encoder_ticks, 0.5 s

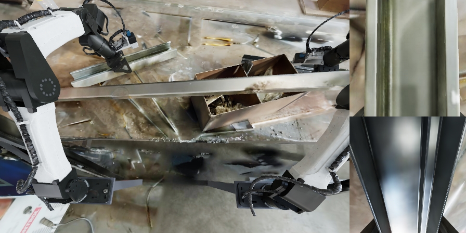R joints -29 146 134 -66 -4 -109, 477 -563 33, 21 -4 -98, 96 -16 21, 61. L joints -3 136 114 -58 24 57, 495 220 33, 14 -41 -90, -88 -46 8, 72. Camera 49 -3 551, 37 1 -93, 2 -100 0
1714,3707,3570,1294,2002,806,61,2017,3595,3341,1391,2318,2692,72

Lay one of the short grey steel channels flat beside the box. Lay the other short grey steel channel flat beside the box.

1714,3677,3564,1314,2000,800,20,2018,3568,3348,1406,2338,2695,31
